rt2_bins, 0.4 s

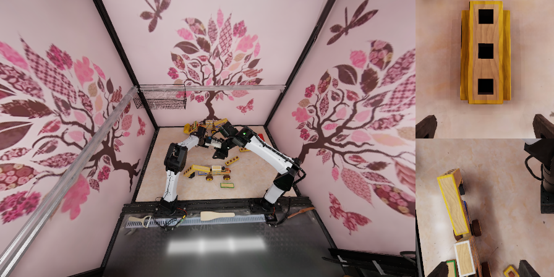R 253 16 263, 13 53 -84, 97 -22 0, 63. L 488 98 49, 46 -14 -88, -30 -95 0, 88. Camera -140 80 871, 64 -3 -77, -4 -100 0

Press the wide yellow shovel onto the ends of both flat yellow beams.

0 128 128 128 128 128 128 79 143 121 107 127 128 128 13
